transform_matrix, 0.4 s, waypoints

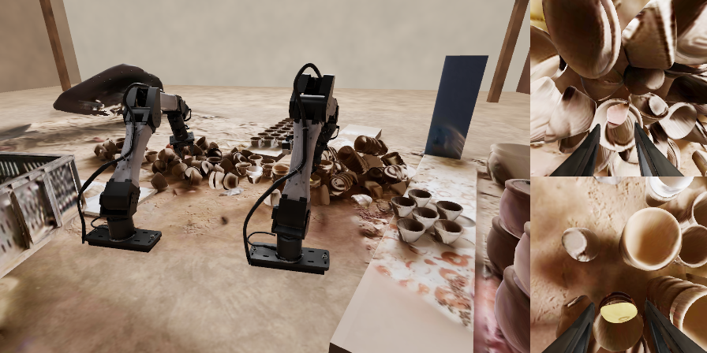R 389 -237 89, 7 38 -92, 100 -1 7, 63. L 537 281 80, 31 -4 -95, 39 -91 16, 41. Camera -603 -283 489, 91 17 -39, 18 -98 0
right matrix: -0.020 0.997 0.068 0.389 0.925 -0.008 0.379 -0.237 0.379 0.071 -0.923 0.089; gripper: 0.063
left matrix: 0.868 0.390 0.307 0.537 0.420 -0.907 -0.037 0.281 0.264 0.161 -0.951 0.080; gripper: 0.041

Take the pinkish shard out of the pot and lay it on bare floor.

right gripper: 0.062
left matrix: 0.855 0.387 0.346 0.544 0.427 -0.903 -0.042 0.280 0.296 0.184 -0.937 0.058; gripper: 0.035
